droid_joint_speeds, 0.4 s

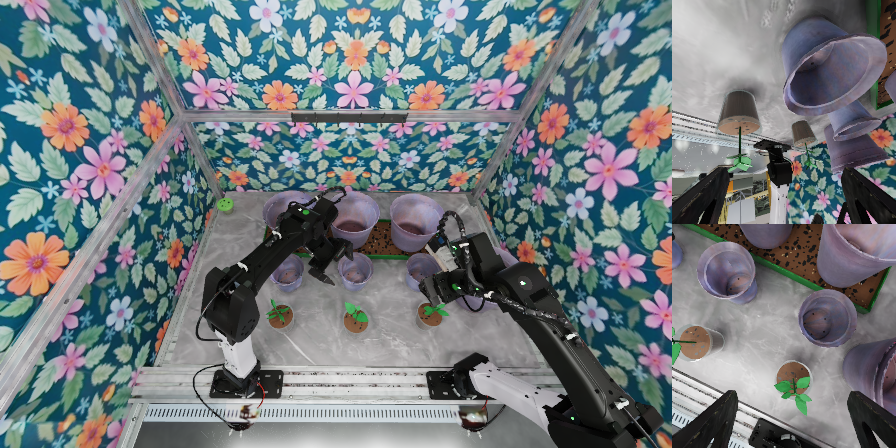R joints 25 58 73 -74 0 0, 206 -209 247, 44 20 -87, 42 -91 1, 90. L joints -31 104 97 -74 30 -84, 272 42 182, -15 -49 -86, 78 -59 21, 90. Camera -107 58 890, 62 0 -79, 0 -100 0

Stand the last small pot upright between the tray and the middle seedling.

[0.00, 0.00, 0.00, 0.00, 0.00, 0.00, 0.00, 0.03, -0.07, -0.03, -0.07, 0.12, 0.01, 0.00]
